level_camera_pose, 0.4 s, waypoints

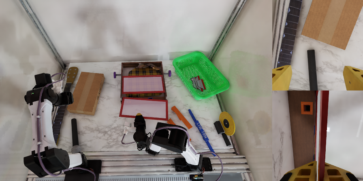R 6 908 380, -9 8 99, -5 -100 7, 3. L -393 736 393, -8 91 40, 98 0 19, 60. Camera 986, -1 85 52, 100 1 0
R502727345491508599495400507003 L402684348492591540598500519060

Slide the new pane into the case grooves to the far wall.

R503723344480506598497400506000
